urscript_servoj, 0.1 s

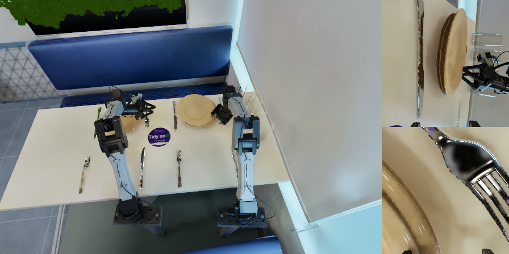R joints 4 139 116 -55 -17 42, 514 -147 27, 19 30 -93, -56 -75 -35, 56. L joints 15 138 112 -48 65 -13, 524 212 106, 34 -85 -40, 9 -40 91, 40. Camera -164 -29 972, 55 3 -83, 2 -100 -2
servoj([0.0709, 2.4188, 2.0175, -0.9530, -0.2935, 0.7295]) # right
rq_move(100) # right
servoj([0.2633, 2.4037, 1.9485, -0.8407, 1.1390, -0.2308]) # left
rq_move(144) # left

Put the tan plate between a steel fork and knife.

servoj([0.1071, 2.4944, 2.0742, -0.9842, -0.2608, 0.7524]) # right
servoj([0.1890, 2.5336, 2.1570, -0.9951, 1.1415, -0.1321]) # left
rq_move(140) # left
